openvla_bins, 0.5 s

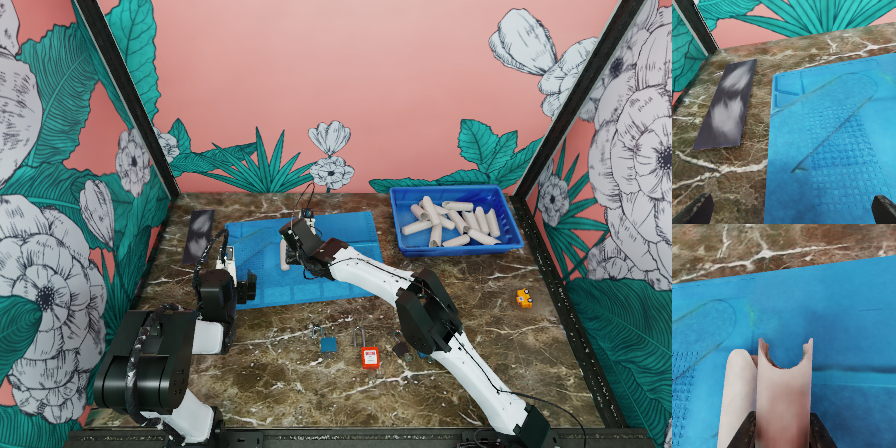R -98 66 1025, -26 -9 96, 96 6 26, 28. L -275 126 943, -18 -41 89, 98 5 22, 96. Camera 891, 1 -64 -77

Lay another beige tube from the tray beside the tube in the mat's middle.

129 145 151 124 133 124 22 128 128 128 128 128 128 253
